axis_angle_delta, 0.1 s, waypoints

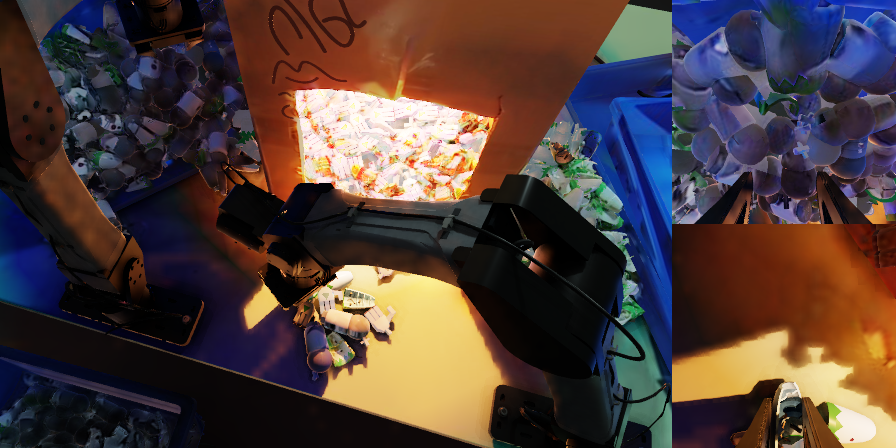R 101 84 19, 8 9 -99, 81 -59 1, 23. L 359 365 161, 21 24 -95, 61 -79 -6, 46. Camera -113 -30 717, 41 12 -90, 27 -96 0

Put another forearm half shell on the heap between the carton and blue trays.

right position: -0.1 1.7 4.9; rotation: 0.97 -0.23 0.10 5.8; gripper: 1.8
left position: 0.5 -0.1 3.0; rotation: 0.07 -1.00 0.03 4.2; gripper: 4.6
